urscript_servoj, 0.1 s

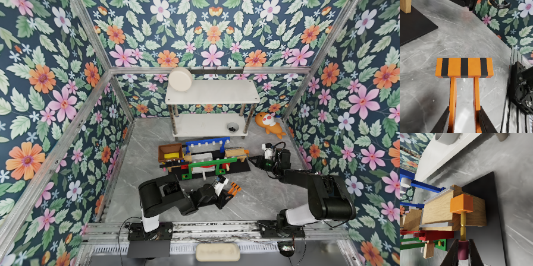R joints -3 84 27 18 -40 28, 340 -221 86, 62 60 -51, 8 -70 -71, 12. L joints -65 104 24 57 7 -30, 149 -74 62, 26 -88 -40, -74 -44 50, 30. Camera -125 84 908, 63 -1 -78, -2 -100 0
servoj([-0.0564, 1.4711, 0.4656, 0.3193, -0.6897, 0.4929]) # right
rq_move(222) # right
servoj([-1.1395, 1.8176, 0.4183, 0.9993, 0.1249, -0.5254]) # left
rq_move(173) # left

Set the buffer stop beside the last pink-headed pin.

servoj([-0.0523, 1.4965, 0.4843, 0.3278, -0.6826, 0.4992]) # right
rq_move(255) # right
rq_move(215) # left
